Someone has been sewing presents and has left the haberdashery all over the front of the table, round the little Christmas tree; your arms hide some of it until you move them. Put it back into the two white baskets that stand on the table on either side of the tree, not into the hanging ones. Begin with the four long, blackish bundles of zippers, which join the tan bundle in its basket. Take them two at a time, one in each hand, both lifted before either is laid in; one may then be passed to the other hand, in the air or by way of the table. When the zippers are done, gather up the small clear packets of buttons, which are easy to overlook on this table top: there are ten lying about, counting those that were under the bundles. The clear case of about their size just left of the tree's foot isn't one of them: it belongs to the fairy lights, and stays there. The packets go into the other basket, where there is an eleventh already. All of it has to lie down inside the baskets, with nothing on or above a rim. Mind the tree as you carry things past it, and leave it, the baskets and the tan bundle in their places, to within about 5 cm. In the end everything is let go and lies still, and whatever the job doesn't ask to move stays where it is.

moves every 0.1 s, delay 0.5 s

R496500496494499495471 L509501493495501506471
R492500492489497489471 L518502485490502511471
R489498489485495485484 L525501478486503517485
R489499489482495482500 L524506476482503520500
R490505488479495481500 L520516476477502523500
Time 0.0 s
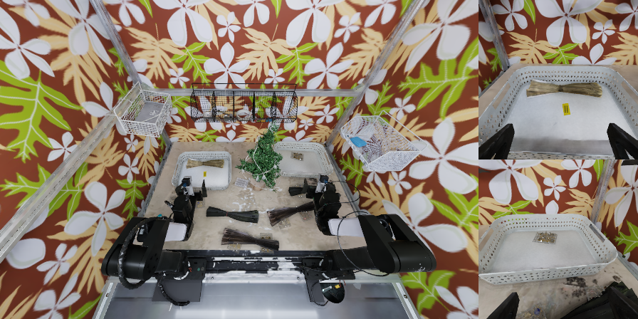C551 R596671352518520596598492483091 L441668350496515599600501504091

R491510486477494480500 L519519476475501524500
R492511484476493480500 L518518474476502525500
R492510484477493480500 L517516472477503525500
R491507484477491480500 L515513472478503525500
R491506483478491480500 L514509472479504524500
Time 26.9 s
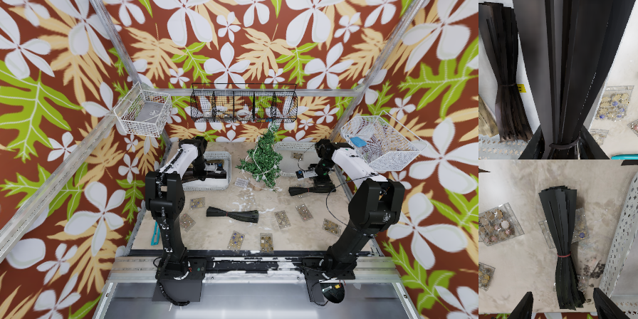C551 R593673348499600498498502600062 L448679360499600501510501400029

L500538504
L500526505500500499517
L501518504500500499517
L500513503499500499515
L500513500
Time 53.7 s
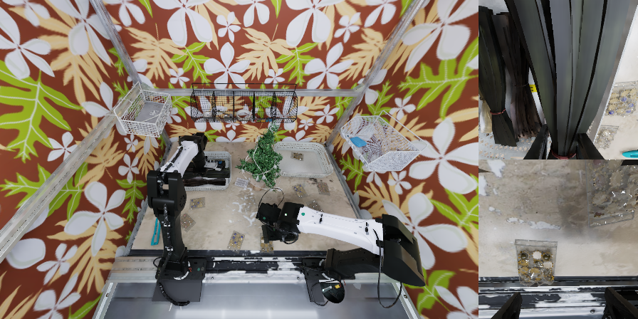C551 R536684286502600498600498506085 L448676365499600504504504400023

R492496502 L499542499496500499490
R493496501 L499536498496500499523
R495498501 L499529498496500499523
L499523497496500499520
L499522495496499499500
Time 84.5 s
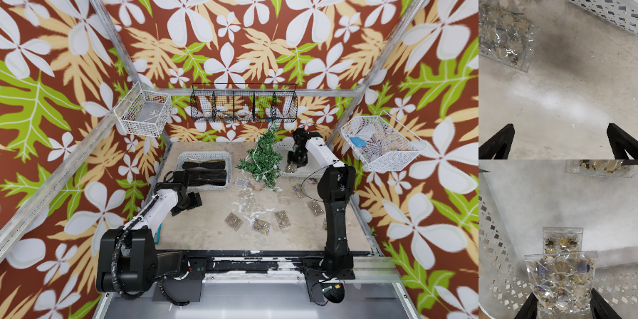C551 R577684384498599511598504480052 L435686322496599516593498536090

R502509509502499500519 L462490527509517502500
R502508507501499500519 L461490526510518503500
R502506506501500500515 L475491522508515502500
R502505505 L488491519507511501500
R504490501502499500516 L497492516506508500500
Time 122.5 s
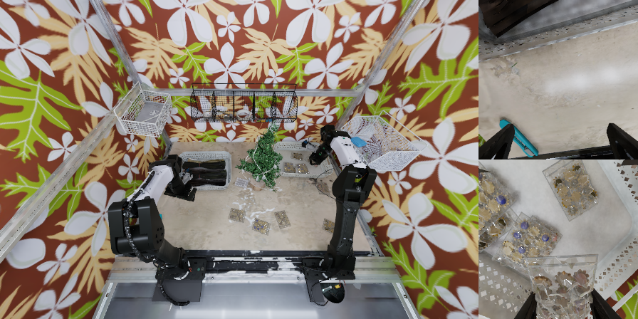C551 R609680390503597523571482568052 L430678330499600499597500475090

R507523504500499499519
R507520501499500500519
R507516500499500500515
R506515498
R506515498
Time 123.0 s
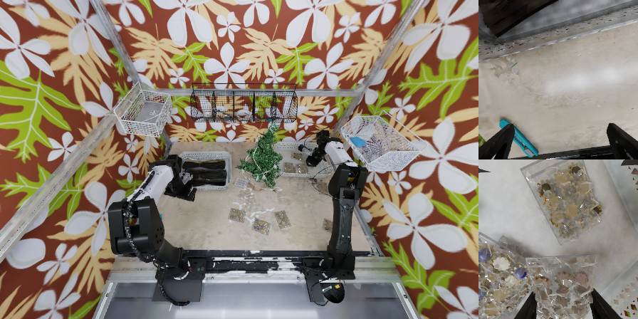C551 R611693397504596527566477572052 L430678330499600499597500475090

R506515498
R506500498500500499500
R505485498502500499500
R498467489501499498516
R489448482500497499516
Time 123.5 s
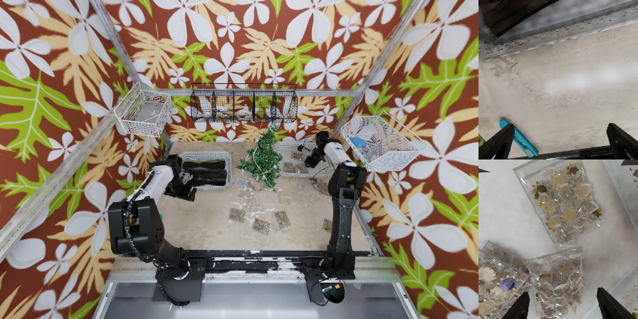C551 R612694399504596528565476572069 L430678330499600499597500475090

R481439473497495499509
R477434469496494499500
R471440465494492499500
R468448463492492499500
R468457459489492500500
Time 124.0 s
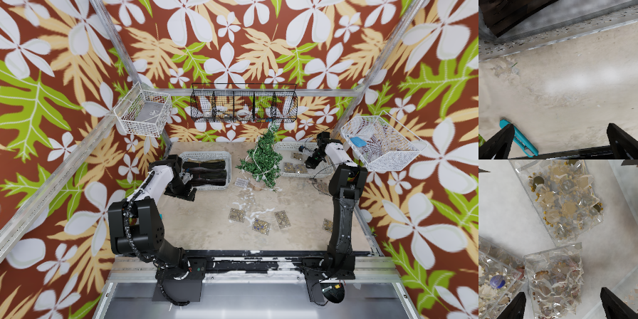C551 R613695397503596527565478572081 L430678330499600499597500475090

R471462456488492500500
R473465454488492499500
R474466452489491499500
R474470450491491499500
R474475448493491499500
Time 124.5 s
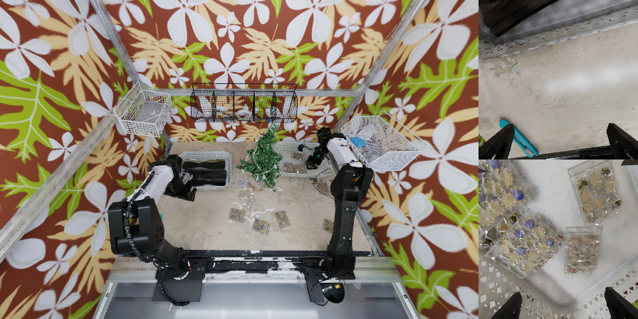C551 R605683386501599516560487579085 L430678330499600499597500475090

R475478450497491499500
R476478455501491499500
R476479461505491499500
R477480464506492499500
R478482464506492499500
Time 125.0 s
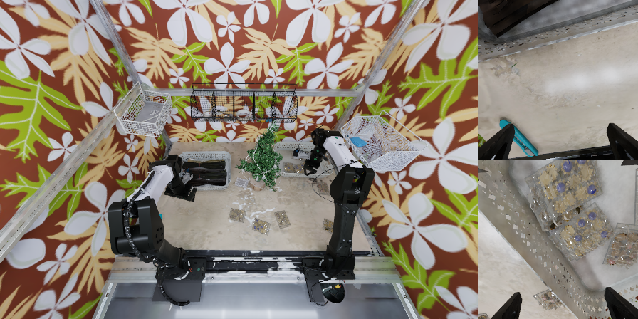C551 R596678371499600500553501585085 L430678330499600499597500475090

R480484463506492499500
R482485462506492499500
R484486460506492499500
R486486460505492499500
R487488459505492499500
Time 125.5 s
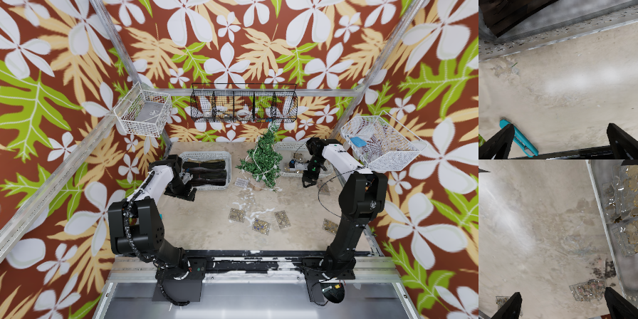C551 R587676352499600494544506590085 L430678330499600499597500475090

R485489460504492499500
R484491459504493499500
R480494460504494500500
R479496461504495500500
R475498464504497500500
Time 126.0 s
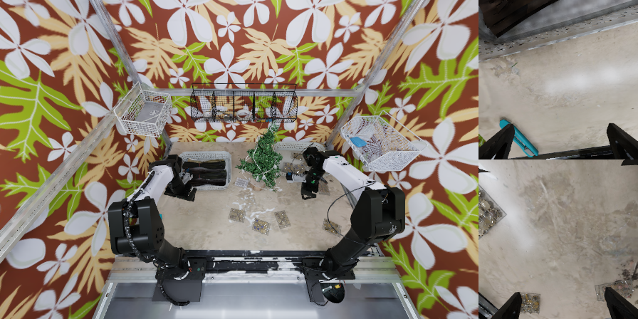C551 R580675336499600495535505594085 L430678330499600499597500475090

R472499467503499500500
R468500472503501500500
R465501476503503500500
R463500480504506500500
R462499483504508500500
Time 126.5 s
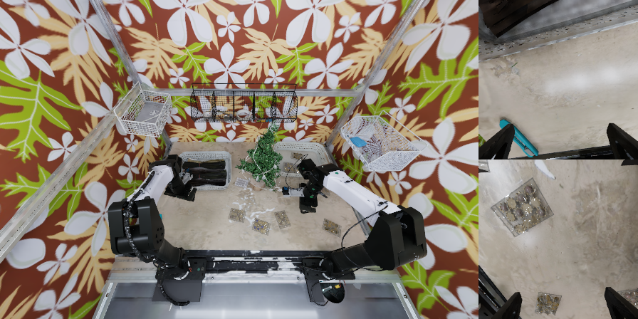C551 R572676319500600496524504597085 L430678330499600499597500475090

R461500486503510500500
R461502489502510499500
R459501494502511500500
R456498497504511501500
R469495500505509502500
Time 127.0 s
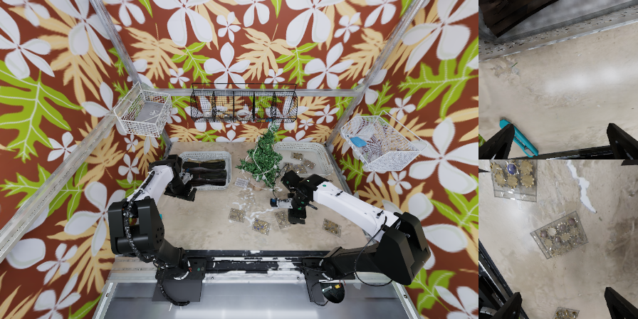C551 R557678309500600497519503598085 L430678330499600499597500475090

R472495499504508502500
R476495497504508501500
R473496497503507501500
R480495497503505501500
R484494499503505501500
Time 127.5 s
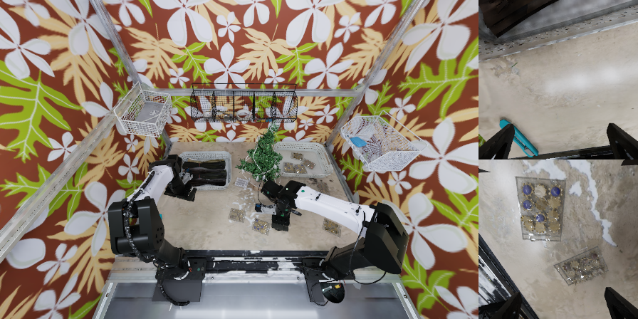C551 R541682304502600496526504597085 L430678330499600499597500475090

R485493499503504501500
R484493498503503501500
R486494497503503501500
R488493498503503501500
R488493498503503501500
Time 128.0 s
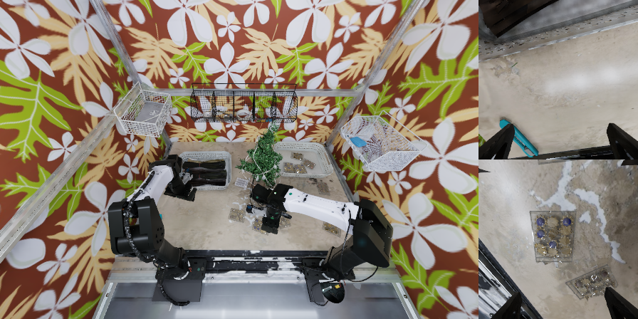C551 R533684302502600496532503595085 L430678330499600499597500475090

R488493499503502501500
R489493499503502501500
R492493499503502501500
R494492500503502501500
R495491501503501501500
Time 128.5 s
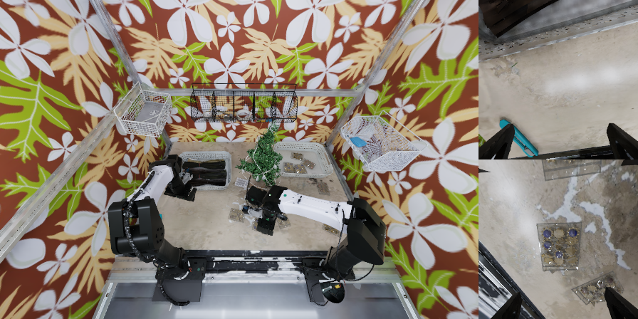C551 R528684301502600496534503594085 L430678330499600499597500475090

R496491501503501501500
R496491501503500501500
R497492501503500501500
R497492501503500501500
R499494501
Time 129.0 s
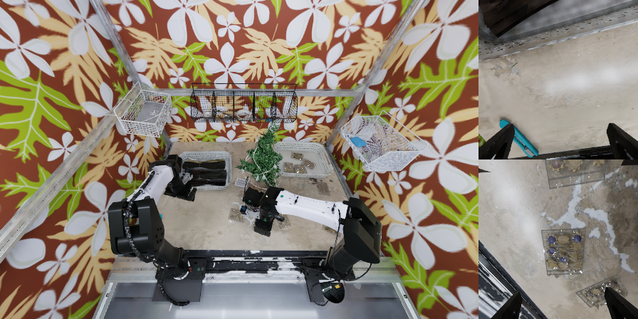C551 R526685300502600496536503593085 L430678330499600499597500475090

R500495501
R500495501
R500495501
R500496500
R500497500
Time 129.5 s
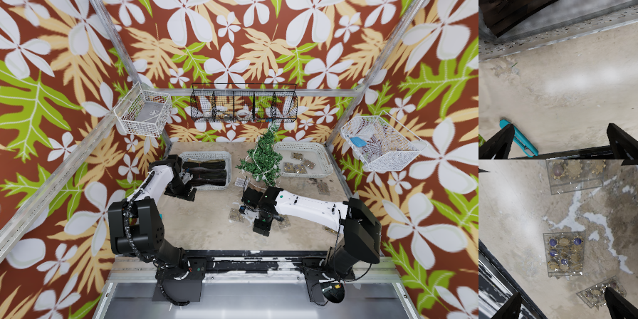C551 R525684301501600497536502593085 L430678330499600499597500475090

hold
hold
hold
hold
R501512500500499500500
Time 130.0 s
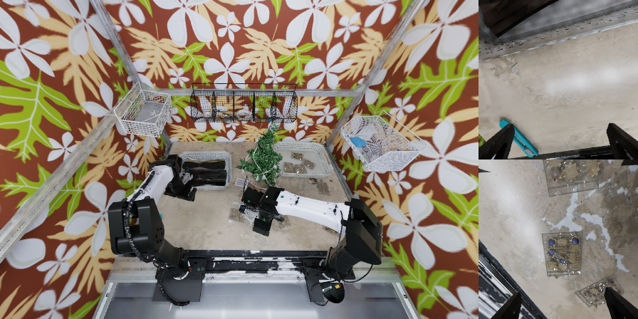C551 R525683301501600499536501593085 L430678330499600499597500475090

R502523501500497500500
R503534501499497499500
R504540501499496499500
R502539502499497499500
R502538502
R501531502
R501526502
R502523501
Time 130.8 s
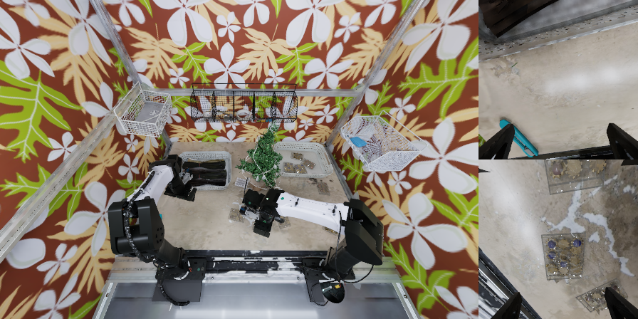C551 R525687300500600499535500594085 L430678330499600499597500475090

R504522500
R506523499498499498500
R507523498498499497500
R507520498498499497460
R506517498498499497460
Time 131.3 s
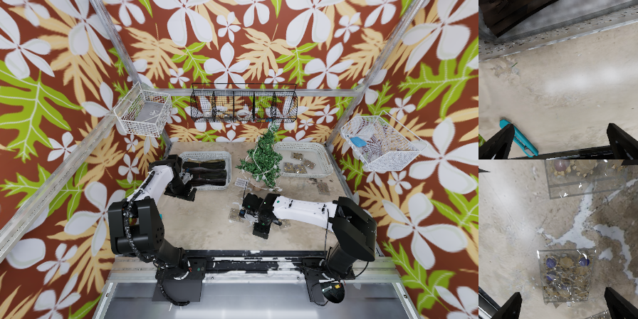C551 R524695301499600500533500594085 L430678330499600499597500475090

R507515498498499497468
R507515498498499497487
R507515498498500497489
R507515498498500497489
R507514498498499497489
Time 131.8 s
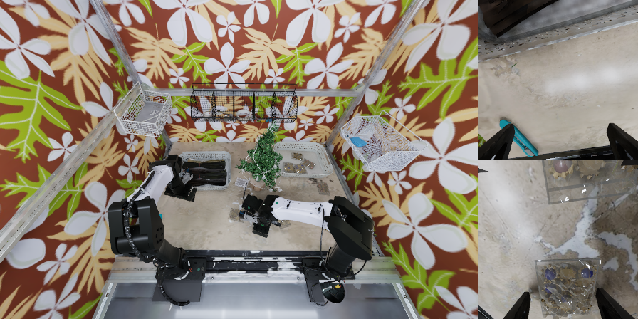C551 R524698301498600501533500594058 L430678330499600499597500475090

R507504498498499497490
R507495497498499497490
R509480501498499497490
R510466504498499497490
R512456511
R513451515
R512463510
R510477503
R508488498
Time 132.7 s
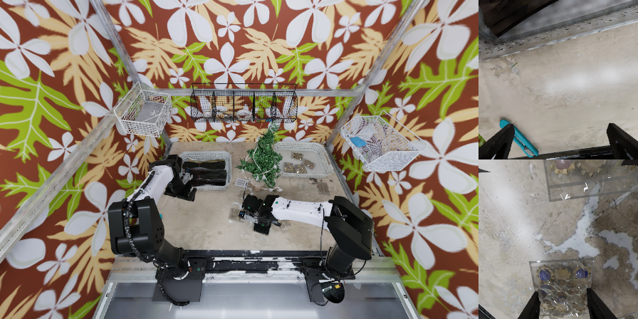C551 R525697301500600500532500595047 L430678330499600499597500475090

R505490498
R503490500
R502490501
R500491502
R499492503
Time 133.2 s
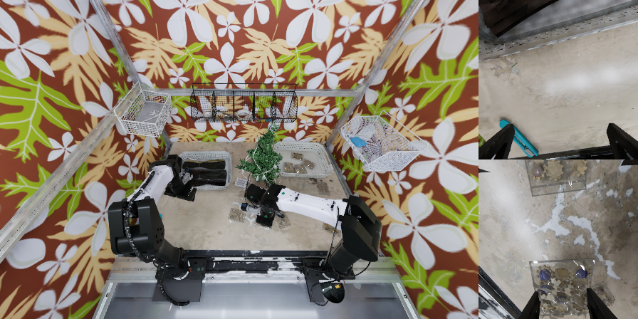C551 R527686305500600500533500595047 L430678330499600499597500475090

R499495502
hold
hold
hold
hold
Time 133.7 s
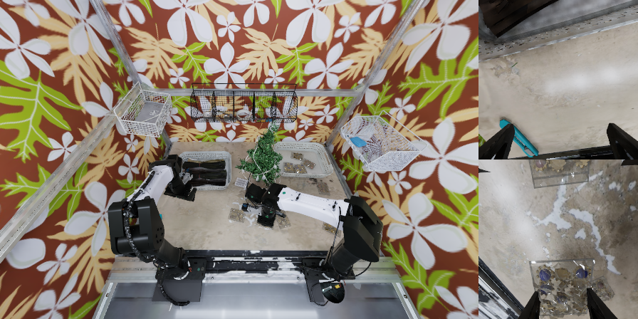C551 R528685305502600499532501595047 L430678330499600499597500475090

R515498499500502501490
R529496498500503501490
R539495497500504500490
R543496496499503499490
R544499495498502498490
R545501494497502498490
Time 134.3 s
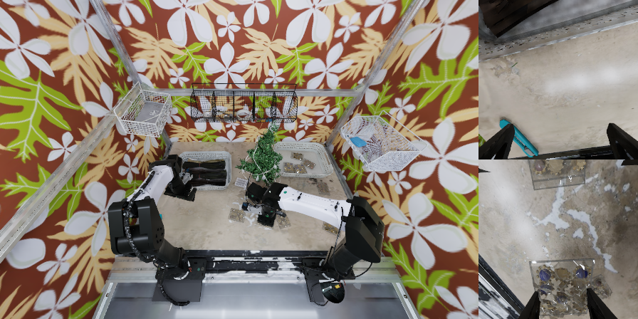C551 R528683305501600499532500595047 L430678330499600499597500475090

R546500495497502498490
R545498496497502498490
R543498497497502498490
R541497502496504498490
R540497506496505498490
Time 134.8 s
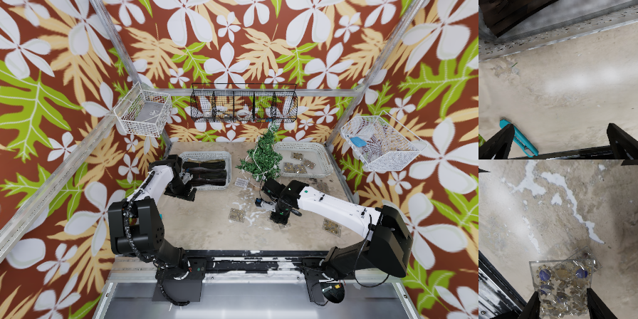C551 R543679307499600502539499592047 L430678330499600499597500475090

R536497509496505498490
R528495518497506499490
R521493528498508500490
R517495534498509500490
R514501536496510500490
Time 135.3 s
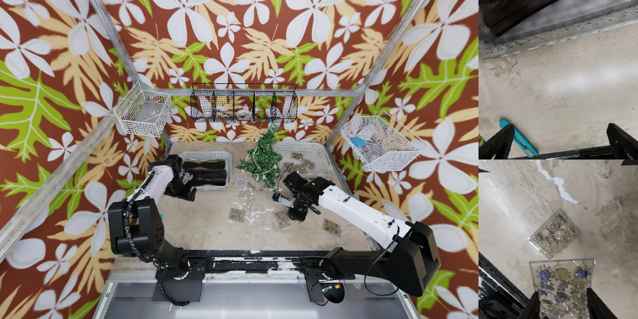C551 R561675310499600502548498588047 L430678330499600499597500475090

R512505536496510500490
R509505537496511500490
R507507538497512500490
R506507539497513500490
R507509539496514500490
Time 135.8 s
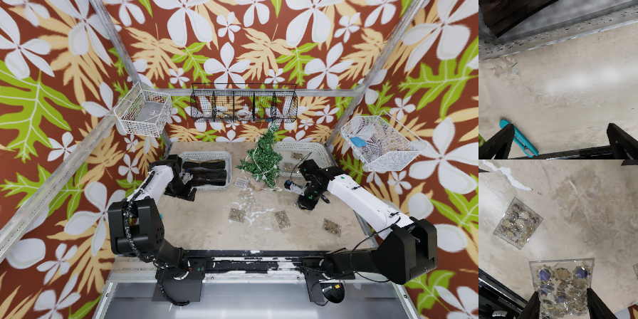C551 R573671321500600503560498580047 L430678330499600499597500475090

R506510539496514501490
R505511539496515501490
R503512537496515501490
R500513538496514501490
R499514538495514501490
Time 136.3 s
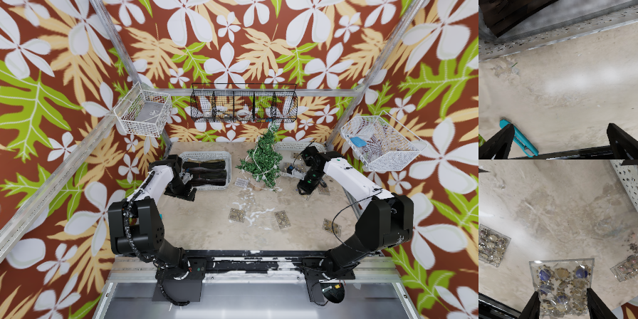C551 R577670338500600503570498571047 L430678330499600499597500475090

R498515537495513501490
R497516536496513501490
R497518535497513501490
R496518535498513501490
R497520536502513502490
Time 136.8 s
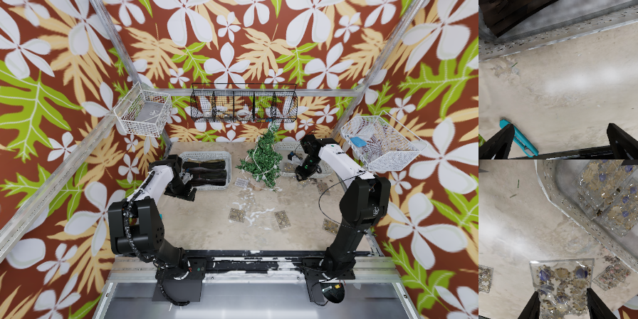C551 R579671356500600504581498559047 L430678330499600499597500475090

R497522537506513503490
R498522530506511503490
R496522538511511504490
R494523546514511504490
R493524544513510504490
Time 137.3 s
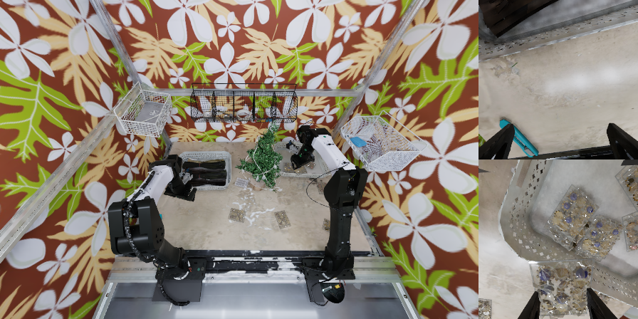C551 R578672374499600508588497547047 L430678330499600499597500475090

R492528547514510505490
R490529550515510506490
R490526546514509506490
R488532545513509506490
R486537545513509507490
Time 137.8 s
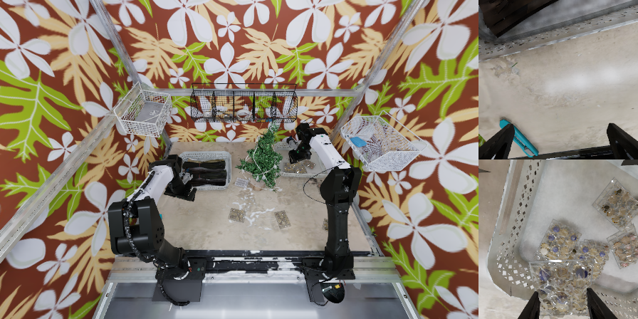C551 R578674386498598520593494536047 L430678330499600499597500475090

R485538544512508507490
R488541534509507505490
R489543524505505504490
R490540516502503503490
R491541511
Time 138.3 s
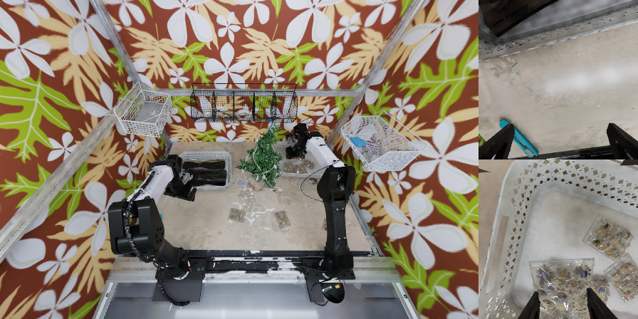C551 R577680400497593536596493526047 L430678330499600499597500475090

R491537507498501502524
R492535504498501502524
R492532502497501501517
R492524502
R492521503
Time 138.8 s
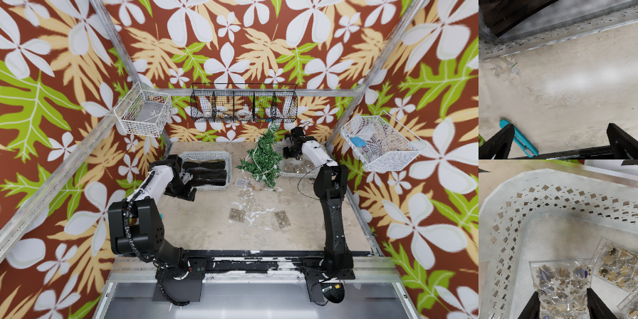C551 R576688409496590544598495519047 L430678330499600499597500475090

R492521503
R492505502501500502500
R493485501503500502500
R501462489501497500516
R509446477498496498516
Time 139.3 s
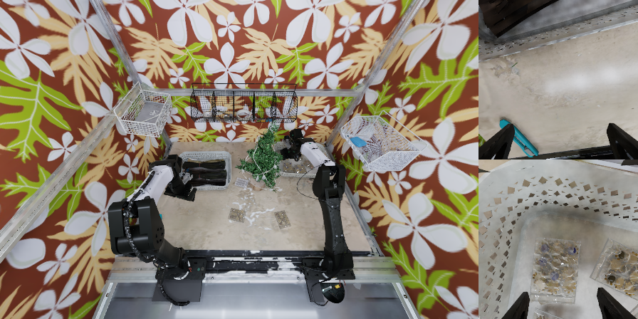C551 R576692409496590543598495518070 L430678330499600499597500475090

R514442465494493496509
R516444457491492495500
R518456453488491495500
R519470447483491495500
R519478443480490495500
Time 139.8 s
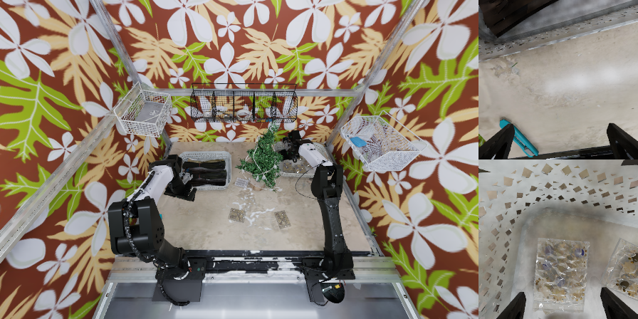C551 R574695409496591541598496518081 L430678330499600499597500475090

R515480450483491496500
R509474450485490497500
R504470449486490498500
R503470452487491498500
R500476448487490499500
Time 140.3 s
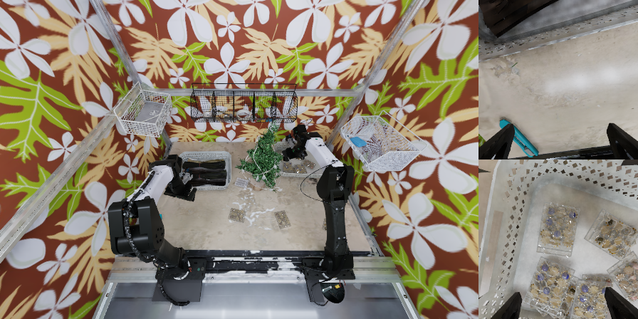C551 R578682396498596529596494527085 L430678330499600499597500475090

R500482445488489499500
R498484441489488499500
R497481444494487500500
R496479447498486500500
R496481450500486501500
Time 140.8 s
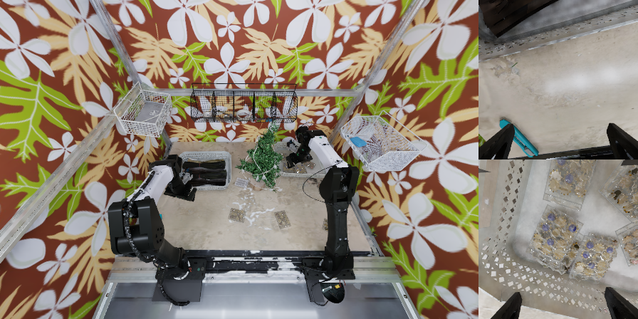C551 R580679381499600510593497537085 L430678330499600499597500475090

R496483454502486501500
R495486455503486501500
R495488455502486501500
R493488455502485501500
R491489455502484501500
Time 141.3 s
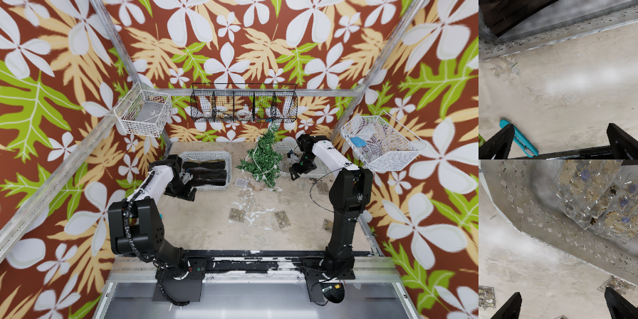C551 R580677359501600496588501548085 L430678330499600499597500475090

R490491454502484501500
R490492453502484501500
R491493452501484501500
R492494452501484501500
R489496453500484501500
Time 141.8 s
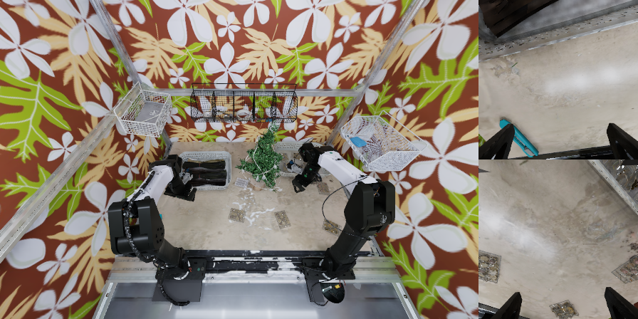C551 R578675342501600497580501560085 L430678330499600499597500475090

R486499453500484501500
R484500454500485501500
R479503459499486501500
R473505464499487501500
R471507469499489500500
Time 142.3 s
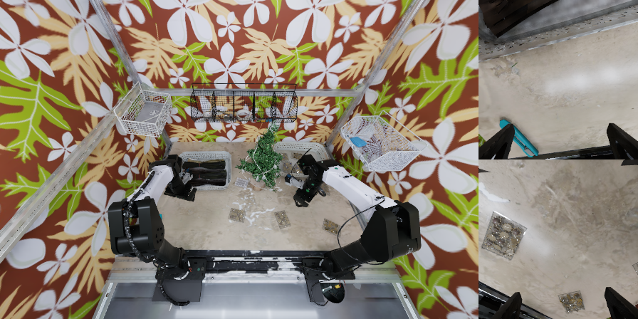C551 R573674324501600498567501574085 L430678330499600499597500475090

R467507475499492500500
R465504483500495501500
R464504489500496500500
R462504494499497500500
R459502499500498501500
